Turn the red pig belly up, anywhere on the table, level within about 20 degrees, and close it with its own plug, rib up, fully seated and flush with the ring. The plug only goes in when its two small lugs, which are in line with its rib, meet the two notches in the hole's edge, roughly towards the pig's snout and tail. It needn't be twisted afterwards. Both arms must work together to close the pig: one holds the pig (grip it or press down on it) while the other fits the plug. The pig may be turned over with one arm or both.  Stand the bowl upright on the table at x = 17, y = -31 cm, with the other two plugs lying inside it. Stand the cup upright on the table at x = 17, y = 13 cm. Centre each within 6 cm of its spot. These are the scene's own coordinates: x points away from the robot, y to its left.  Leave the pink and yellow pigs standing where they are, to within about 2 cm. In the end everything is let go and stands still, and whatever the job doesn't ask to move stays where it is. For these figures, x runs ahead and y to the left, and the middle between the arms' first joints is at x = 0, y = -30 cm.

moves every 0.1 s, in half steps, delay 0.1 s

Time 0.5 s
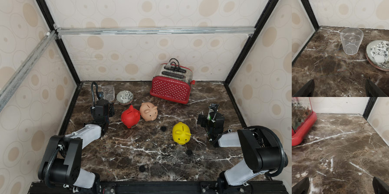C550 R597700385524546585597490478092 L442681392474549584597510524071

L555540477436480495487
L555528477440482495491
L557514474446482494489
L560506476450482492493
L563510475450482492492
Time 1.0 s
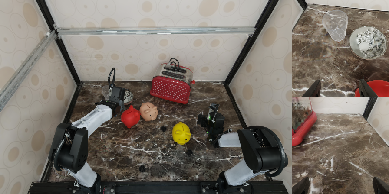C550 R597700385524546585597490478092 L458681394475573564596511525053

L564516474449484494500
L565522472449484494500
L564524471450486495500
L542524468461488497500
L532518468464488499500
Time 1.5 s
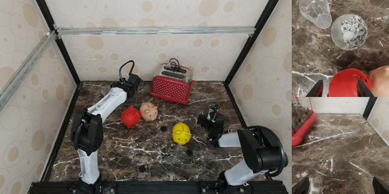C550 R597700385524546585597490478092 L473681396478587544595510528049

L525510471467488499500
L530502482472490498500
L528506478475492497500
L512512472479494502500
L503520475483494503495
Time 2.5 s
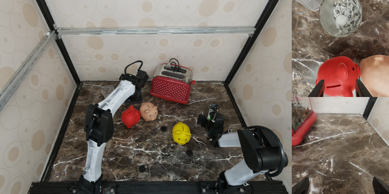C550 R597700385524546585597490478092 L480683394479594529594511531044

L497528493492498504500
L496526495492498504500
L496524495495498504500
L496522495495498504500
L496520495495498504500
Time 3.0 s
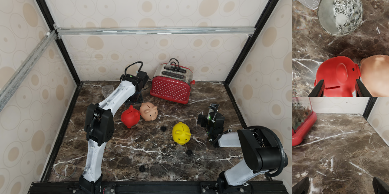C550 R597700385524546585597490478092 L480684394479594528594512531044

L498514496495498504500
L496514495495498504500
L496514495495498504500
L496514495495498504500
L496514495495498504500
L496514495495498504500
L496514495495498504500
L496510495495498504500
L496506495
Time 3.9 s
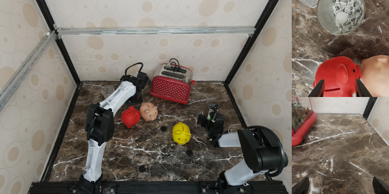C550 R597700385524546585597490478092 L480686394479594526594513531044

L497498498
L498494499
L500494500
L499494502
L499494502
L499492502
L499494502
L499492502
L499492502
L499510502
L498526503
L495538504
L494542508
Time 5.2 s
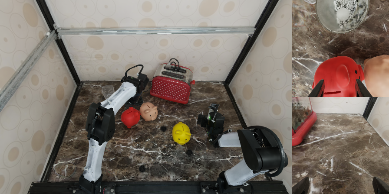C550 R597700385524546585597490478092 L479690392477594524594515531044

L498526513
L501516513
L502508511
L500504507
L498504503502500501460
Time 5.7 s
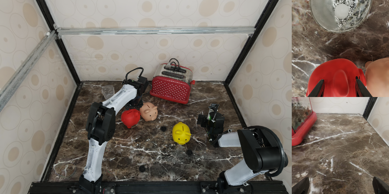C550 R597700385524546585597490478092 L480694394478594525594514531044

L498504503502500501460
L496504502502500501474
L496504502502500501474
L496504502502500501474
L499490502
L498474503
L492446497511502495490
L486418493518502491490
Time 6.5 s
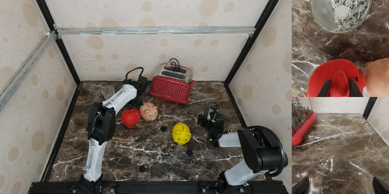C550 R597700385524546585597490478092 L480693394478594525594514532026

L485412487521504488490
L483402479534510479490
L484410474543516473490
L482422466546520469490
L490418476553524466490
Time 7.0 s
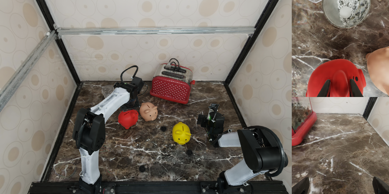C550 R597700385524546585597490478092 L475684384487593535596503528026

L501416488558524462490
L508414491560526462490
L518410498560526462490
L523408499560528462490
R480478498498504511500 L529406508558526465490
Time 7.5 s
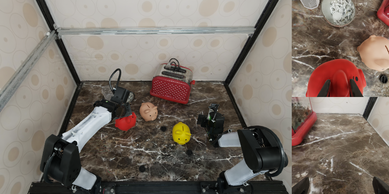C550 R597700385524546585597490478092 L473677375510581557597478514026

R461456497495508521500 L533406508557526466490
R458442498496510524500 L533412513549522471490
R452432496493516532500 L535408512552522470490
R451450483482520536500 L541400511554522467490
R443462473474522541500 L550392508559526463490
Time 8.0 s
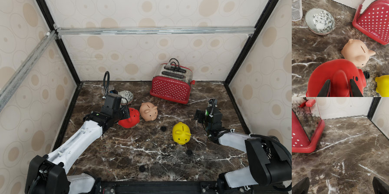C550 R587690385519551584597504476092 L477670372529566570592462497026

R442464468472522544500 L561380506563528461490
R443466463471524543500 L564374505566530461490
R442466460469524544500 L564370505567528459490
R441478462466524542500 L565366501568528457490
R440492464461524539500 L564360498569528456490
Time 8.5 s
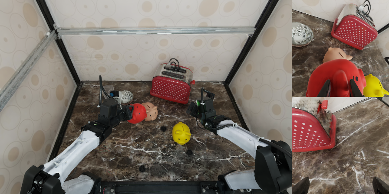C550 R573680383510565575590526465092 L485662372548542577583449476026

R437492464460524540500 L565372501564528457490
R436488463462522542500 L564384505561528457490
R436476459466522542500 L560388500558526458490
R435464460469522542500 L556390493557526459490
R433464463469522542500 L548388487555524463490
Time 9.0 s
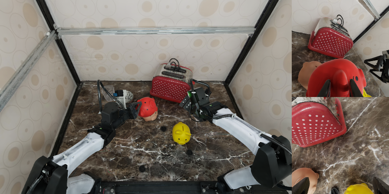C550 R559673380498578563576542451092 L495656374563516576568442455026

R432466465469522542500 L540388484553522466490
R433466463467522541500 L530412484541516472490
R433464463467520541500 L523436484532514478490
R433460463469520542500 L517464485522510486490
R431460462469520542500 L512484489513508492490
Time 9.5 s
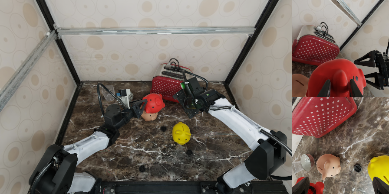C550 R544662377482583553557553437092 L501652375570501572558441444026

R431462462469520542500 L510496490507506497490
R435464467469518537500 L507498493506506499490
R452476472474514528500 L506492492507506497490
R462480474479514524500 L506484492508506496490
R468482476482512522500 L504474491511506495490
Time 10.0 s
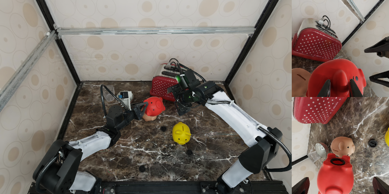C550 R533655374468583545537555426092 L502658375570506571559440447026

R470480480486510520500 L504466491513504495490
R476480486490508515500 L502464489513504495490
R482494490492506509500 L502464489513504495490
R487508494492504504500 L503464492515504493490
R488518496493502503500 L503462492515504493490
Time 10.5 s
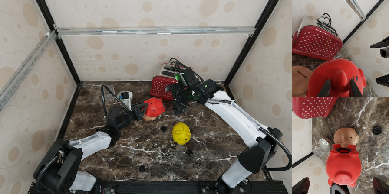C550 R529652373462582544528555421092 L502659375571507570559439447026

R488522499 L503462492515504493490
R488526499 L501460491515504493490
R488528499 L504460491515504493490
R488524499 L504460491515504493490
R491518499 L501460491515504493490
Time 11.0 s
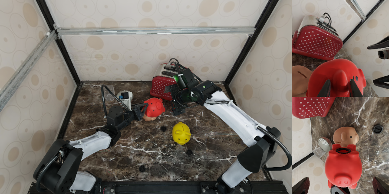C550 R528654373461581543527555421092 L502659375571507570559439447026

R494514498 L501460491515504493490
R495512497 L501460491515504493490
R496512495 L501460491515504493490
R496514495 L501460491515504493490
R496514495 L501462491515504493490
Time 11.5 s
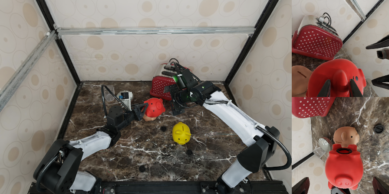C550 R527654374461581544527555421092 L502659374571507570559439446026

R496514495 L500464493515502493490
R496514495 L501468496512502494490
R496514495 L501472496511500495490
R496512495 L499476497509500497490
R499510494 L499478497507500497490
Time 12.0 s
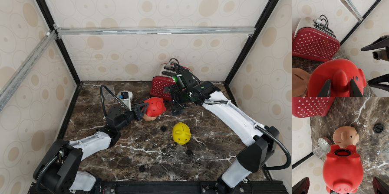C550 R527655373461582543527554421092 L503657374572504569557440444026

R502506497 L499478497507500497490
R502502497 L499478497507500497490
L499478497507500497490
L499478497507500497490
L499478497507500497490
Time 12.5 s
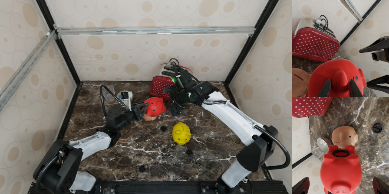C550 R527656373461582542527554420092 L503656374572504569557440444026

L499480497507500497490
L500486500
L500490500
L500494500
L500494500
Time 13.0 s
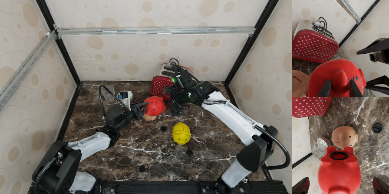C550 R527656373461582542527554420092 L502655374572502569557440443026

L500494500
L500494500
L500494500
L500494500
hold
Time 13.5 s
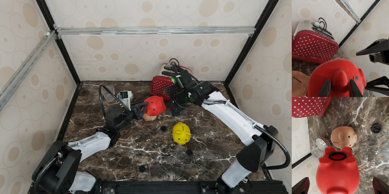C550 R527656373462583542528553420092 L502654374572501569556441443026

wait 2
R498506513501498503500
R496514524
R490524532502496504500
R484530537502494504500
R484534537504494505500
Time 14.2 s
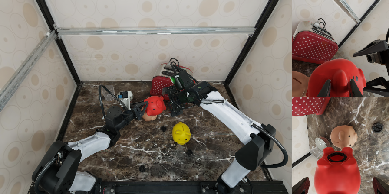C550 R525658375460582540528553420092 L502654374572501569556441442026

R485538536502496504500
R485540533
R483538532
R489530526
R494520520
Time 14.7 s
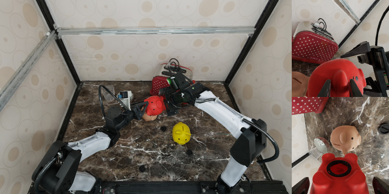C550 R522665379459582539529553420092 L502654374572501569556441442026

R497512515
R499508512
R500510510503498499460
R502510508503498499460
R500510510503498499460
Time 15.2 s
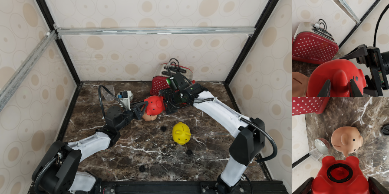C550 R522665380459582541528554421077 L502654374572501570557441442026

R502510508502498501460
R502510508502498501460
R502510508 L503502499500502500521
R500508507 L503500499500502500521
R500508507 L503500499500502500519
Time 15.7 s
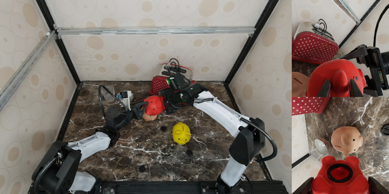C550 R522666379459582540529553420077 L502653374572500569556442441045

R499502509 L502506501
R498498511 L501508503
R498498511 L501510503
R499498509 L487492494500496500500
R502500508 L474476485505496496500
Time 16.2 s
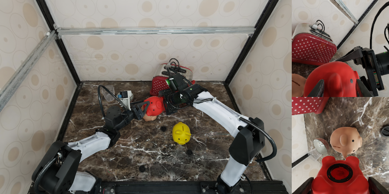C550 R521666380459582540529554421077 L502652373572498569555442440045

R502498508 L456482465
R501500506 L445510453
R503500507 L446540448488500511500
R503500507 L455562452481502521500
R503500507 L478574458476508535496
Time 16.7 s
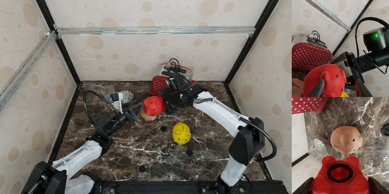C550 R521666380458582540529554421077 L494642362572489568553447434045

R503500507 L494586462472512544500
R501500506520466482490 L507606461468514553494
R501500506537432464490 L511610459465516558500
R501500506550404449490 L509610455466516559494
R501500506558390440490 L507612451465516561500
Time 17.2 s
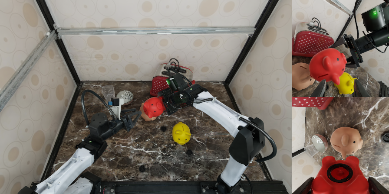C550 R521667380458582540553557437077 L494650354578511562560456433038

R504498505562384438490 L504616449467514562495
R502496504563380437490 L500614447467514562500
R502496504566378436490 L495612448469514563495
R502494504567376434490 L490610447469512563500
R502496504567376434490 L489612449469512566494
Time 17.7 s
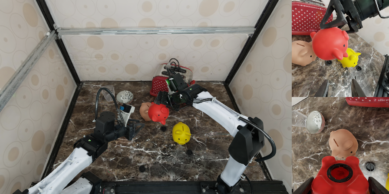C550 R522667380460583539591539512077 L497662345577541550563468429031

R504494505567376434490 L489616446468512568500
R502494504567376434490 L484614445468512568494
R501494506567376434490 L480610445471512567500
R485474490557408464490 L476600447473510564495
R469452474545438492490 L474592450475508561500
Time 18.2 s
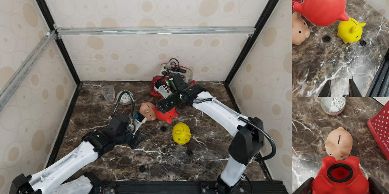C550 R522668380461583540562492578077 L501676335564569533562479425023

R461440466531464512490 L471578458478506553500
R445424457527474528490 L472578456479508556500
R429418456523478540490 L472582452478510560500
R421432456518478544490 L474584443477514565493
R418442460514480546490 L469584440479514566493
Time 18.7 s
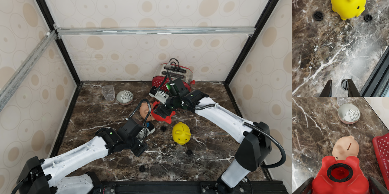C550 R514664373447574541548486587077 L503687327546587520559487420019

R417448469513482548490 L464580439479512566493
R416448474514484551490 L463576441481512567500
R415464485511486547490 L456576443480510564495
R416480495508486545490 L450574446481508562500
R426486502507488539490 L444564454484504555500
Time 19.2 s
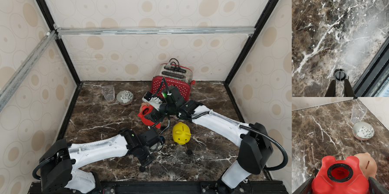C550 R501666369430561537542493591077 L504699316521598506549495413009

R421500509506486538490 L446564465487502547500
R419504508507486539490 L448566476491498538500
R432488504508486535490 L451554483493496532500
R436478502509488536490 L453542487495496528500
R440470502509488536490 L454530490496496524500
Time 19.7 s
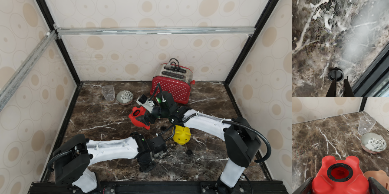C550 R491673371420550533537497593077 L503706312510599502547497412009

R441474501509488536490 L454526490496496524500
R451482498507488529490 L452526489496496524500
R459484496505490525490 L450526488495496525500
R466480496504492522490 L450526488495496525500
R469480496505492521490 L450526488495496525500
